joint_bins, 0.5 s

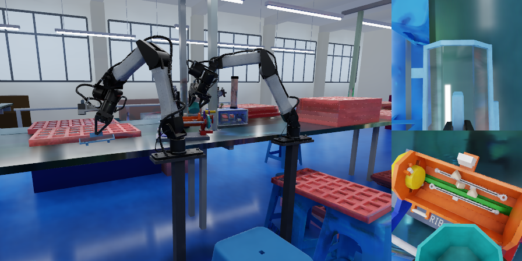R joints 58 118 112 -57 11 54, 292 100 178, 40 28 -88, 9 -96 -26, 56. L joints 37 103 72 -49 -27 -48, 239 588 89, -16 46 -87, 98 0 -18, 8. Camera -882 649 288, 89 -42 -18, -43 -90 0

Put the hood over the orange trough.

111 72 55 156 128 114 136 111 106 156 83 127 123 0
